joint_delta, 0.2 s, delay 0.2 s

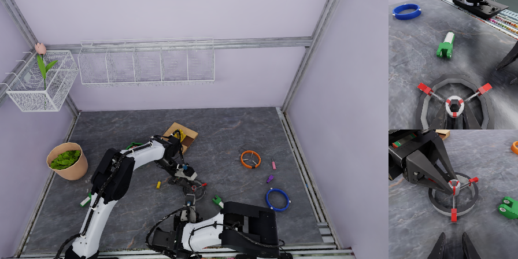R joints 81 106 49 -30 60 86, 191 -50 34, 85 -13 -51, -14 -99 1, 22. L joints -34 139 103 -60 58 98, 282 -56 28, -51 -68 -52, -80 61 -1, 20. Camera -106 -60 888, 63 -1 -78, -2 -100 -1

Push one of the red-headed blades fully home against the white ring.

R476496474600496422501 L500500500500500500480
